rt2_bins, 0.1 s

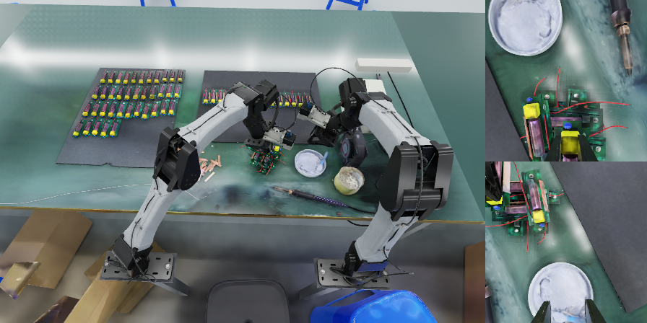R 390 -208 134, 21 46 -87, 91 -41 1, 29. L 360 -67 104, -10 -39 -92, -91 41 -7, 14. Camera -131 3 836, 52 2 -86, 3 -100 0

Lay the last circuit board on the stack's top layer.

0 128 128 128 128 128 128 173 127 127 126 130 130 134 255
